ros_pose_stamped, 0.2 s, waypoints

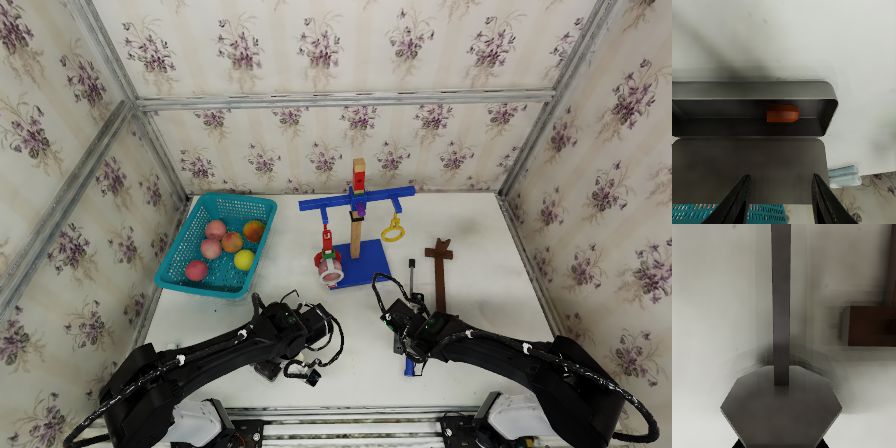R 204 -160 27, 33 -4 -94, -15 -99 -1, 20. L 167 191 89, 23 34 -91, -84 54 -1, 44. Camera -113 27 923, 63 0 -78, -2 -100 -1
right_pose: {position: {x: 0.2043, y: -0.1601, z: 0.0273}, orientation: {x: 0.983, y: -0.074, z: 0.168, w: 0.009}}
right_gripper: {position: 0.0199}
left_pose: {position: {x: 0.1668, y: 0.1906, z: 0.0892}, orientation: {x: -0.470, y: 0.857, z: 0.097, w: 0.190}}
left_gripper: {position: 0.0436}

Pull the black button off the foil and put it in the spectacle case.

right_pose: {position: {x: 0.1886, y: -0.1709, z: 0.0460}, orientation: {x: 0.991, y: -0.066, z: 0.113, w: 0.032}}
right_gripper: {position: 0.0086}
left_pose: {position: {x: 0.1678, y: 0.1711, z: 0.0992}, orientation: {x: -0.457, y: 0.878, z: 0.047, w: 0.132}}
